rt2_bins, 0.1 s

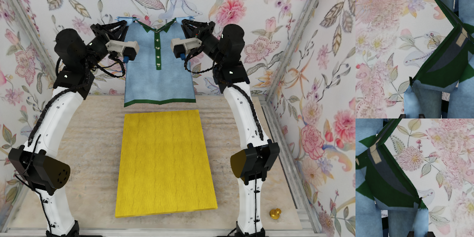R 540 -86 545, 68 69 26, -23 -14 96, 11. L 520 107 550, 74 -62 28, 25 -13 -96, 11. Camera -133 -64 877, 64 0 -77, 0 -100 0

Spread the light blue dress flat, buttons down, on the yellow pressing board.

0 128 127 128 128 128 128 237 128 128 128 128 128 128 234
